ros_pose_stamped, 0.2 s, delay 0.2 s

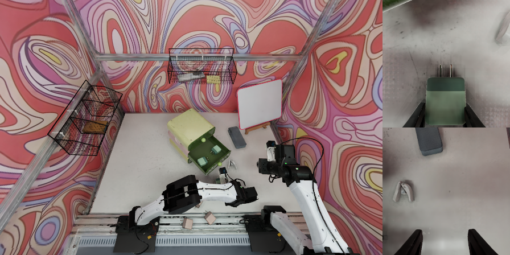R 228 -310 166, 55 -2 -83, -4 -100 -1, 50. L 179 -112 19, 62 12 -78, 18 -98 -1, 41. Camera -129 53 883, 64 0 -77, -1 -100 0
right_pose: {position: {x: 0.2276, y: -0.3104, z: 0.1662}, orientation: {x: 0.957, y: -0.020, z: 0.290, w: 0.003}}
right_gripper: {position: 0.0505}
left_pose: {position: {x: 0.1789, y: -0.1125, z: 0.0192}, orientation: {x: -0.939, y: -0.084, z: -0.331, w: 0.033}}
left_gripper: {position: 0.0407}

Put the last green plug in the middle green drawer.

right_pose: {position: {x: 0.2278, y: -0.3104, z: 0.1663}, orientation: {x: 0.957, y: -0.021, z: 0.290, w: 0.002}}
right_gripper: {position: 0.0495}
left_pose: {position: {x: 0.1624, y: -0.1187, z: 0.0744}, orientation: {x: -0.934, y: -0.038, z: -0.354, w: 0.028}}
left_gripper: {position: 0.0281}
